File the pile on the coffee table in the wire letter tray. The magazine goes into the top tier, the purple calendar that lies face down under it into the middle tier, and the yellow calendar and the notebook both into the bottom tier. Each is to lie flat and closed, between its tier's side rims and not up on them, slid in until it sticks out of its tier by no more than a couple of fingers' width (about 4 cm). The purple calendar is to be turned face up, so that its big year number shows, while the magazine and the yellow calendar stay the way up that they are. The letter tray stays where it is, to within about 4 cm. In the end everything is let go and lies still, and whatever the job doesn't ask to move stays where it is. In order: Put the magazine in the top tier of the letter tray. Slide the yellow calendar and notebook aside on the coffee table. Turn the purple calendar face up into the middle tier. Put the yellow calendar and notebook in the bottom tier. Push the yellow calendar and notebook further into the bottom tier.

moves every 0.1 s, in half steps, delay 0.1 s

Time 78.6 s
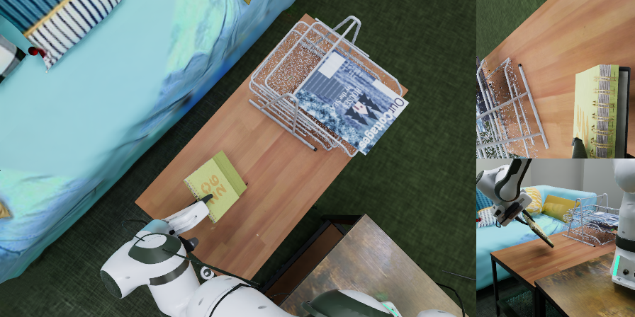C580 R478742266543576549425560474029e535617201

R604416584465588592490
R607418578466590588490
R615420567465590579490
R618424560464590573490
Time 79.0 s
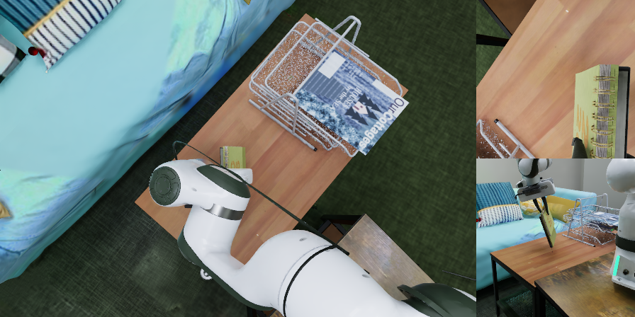C580 R495732280523596513403522508029e555606206

R633428554460592560490
R646430552456592550490
R665436543449590528490
R674440538444586511490
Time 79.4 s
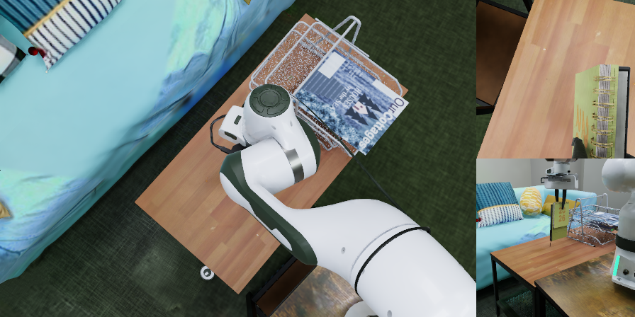C580 R517725287496598482413505549029e568601208

R681448535445578489490
R680458537448574471490
R682474539459570451490
R690488541468564434490
